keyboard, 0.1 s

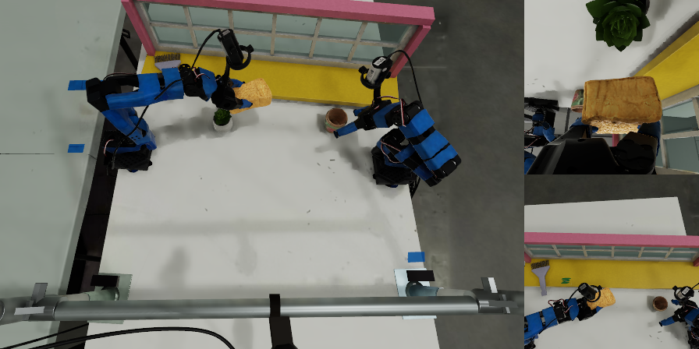R 242 590 367, -36 81 46, 80 0 61, 91. L -31 549 391, 70 68 21, -29 1 96, 47. Camera 668, 2 94 33, 100 -2 0

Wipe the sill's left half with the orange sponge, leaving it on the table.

L> a17 r2 w21 q5 x11
